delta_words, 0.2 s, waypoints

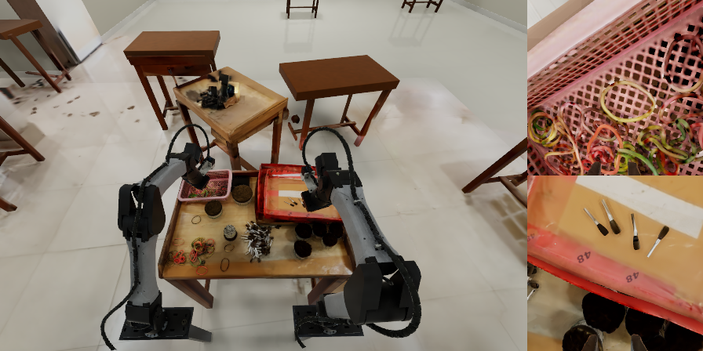R 162 631 404, -12 93 33, 95 1 32, 22. L -281 762 589, 5 95 30, 86 11 -49, 18. Camera 816, 0 76 65, 100 0 0

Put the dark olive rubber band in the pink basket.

R down 1 near 1 tipaway 0 open 1 L right 1 down 11 tipnear 1 tipleft 1 open 1
